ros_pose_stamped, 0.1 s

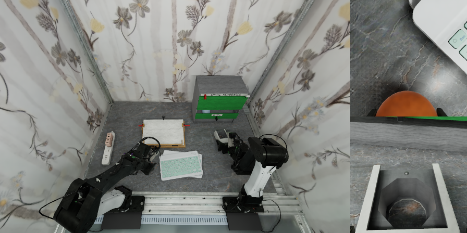R 369 -285 35, 91 17 -37, 19 -98 0, 94. L 193 200 29, 26 -21 -94, -62 -79 1, 50. Camera -107 61 878, 63 -1 -78, 0 -100 2
right_pose: {position: {x: 0.3692, y: -0.2851, z: 0.0352}, orientation: {x: -0.823, y: -0.077, z: -0.561, w: 0.053}}
right_gripper: {position: 0.0938}
left_pose: {position: {x: 0.1928, y: 0.2002, z: 0.0289}, orientation: {x: 0.932, y: -0.320, z: 0.158, w: 0.060}}
left_gripper: {position: 0.0501}

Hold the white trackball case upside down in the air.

right_pose: {position: {x: 0.3693, y: -0.2851, z: 0.0352}, orientation: {x: -0.823, y: -0.077, z: -0.560, w: 0.053}}
right_gripper: {position: 0.0542}
left_pose: {position: {x: 0.1928, y: 0.2002, z: 0.0288}, orientation: {x: 0.932, y: -0.320, z: 0.158, w: 0.060}}
left_gripper: {position: 0.0460}
